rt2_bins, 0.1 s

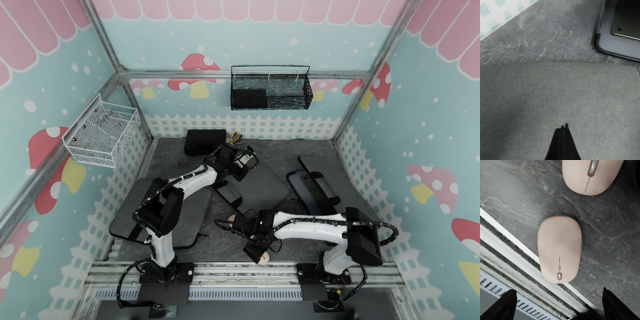R 75 -48 84, -1 -1 -100, 76 -65 0, 77. L 409 -5 144, 47 -59 -66, -78 -62 0, 0. Camera -141 42 896, 63 -2 -78, 0 -100 2

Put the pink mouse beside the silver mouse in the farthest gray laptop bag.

0 129 127 120 128 128 130 40 128 128 128 128 128 128 255
